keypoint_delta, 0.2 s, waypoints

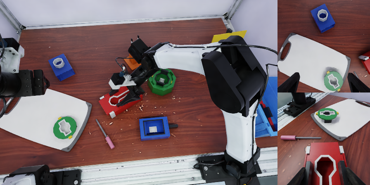R -77 553 257, -73 50 -47, -55 -2 83, 63. L -320 421 234, -4 88 47, 100 0 10, 85. Camera 617, 0 90 44, 100 0 0

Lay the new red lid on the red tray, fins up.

R498500505497498506508503489 L499500500506501499497501499
